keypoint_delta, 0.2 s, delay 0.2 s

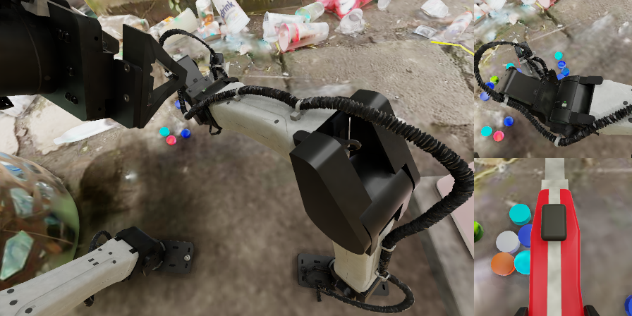R -66 452 368, 5 71 70, 100 1 -8, 35. L -109 144 175, 39 66 65, 86 0 -52, 94. Camera 557, -4 92 38, 100 4 0

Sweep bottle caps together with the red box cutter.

R526514497542502494471501499 L500500500500500500501501500
